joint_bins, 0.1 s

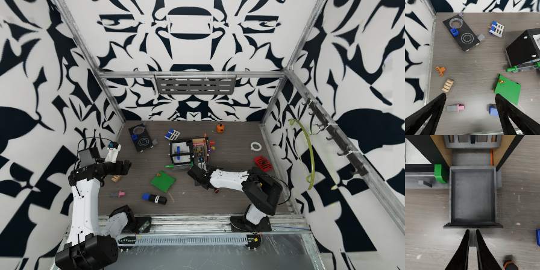R joints 56 93 49 -25 22 46, 237 -61 45, 48 6 -87, 11 -99 0, 12. L joints 24 53 54 -56 17 24, 239 353 210, 62 -5 -78, -10 -100 -1, 89. Camera -129 -46 891, 63 -2 -77, -1 -100 1

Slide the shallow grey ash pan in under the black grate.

127 129 130 128 128 127 0 128 128 128 128 128 128 252
